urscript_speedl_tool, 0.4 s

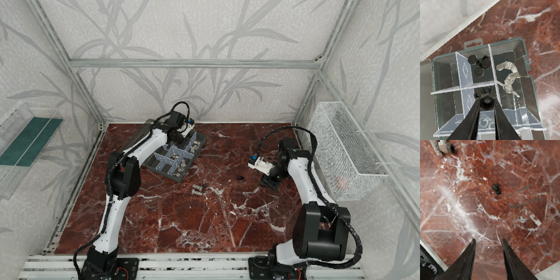R 221 765 411, -28 94 19, 57 0 82, 40. L -134 817 665, 20 86 48, 81 12 -57, 20. Camera 888, 0 77 64, 100 0 0

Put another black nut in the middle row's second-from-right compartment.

speedl(in_tool([0.057, 0.025, 0.082, 0.15, -0.06, -0.37]), a=5) # right
rq_move(145) # right
speedl(in_tool([-0.024, 0.008, 0.036, 0.00, -0.04, 0.01]), a=5) # left
rq_move(164) # left
